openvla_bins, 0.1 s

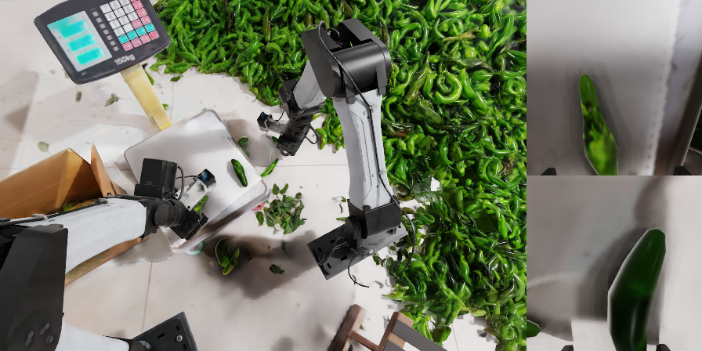R 79 -89 910, -12 36 92, 49 -79 37, 46. L -173 93 708, 20 13 97, 74 63 -23, 68. Camera 830, -1 -38 -93

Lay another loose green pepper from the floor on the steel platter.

128 129 130 128 128 128 102 130 130 127 128 129 142 187
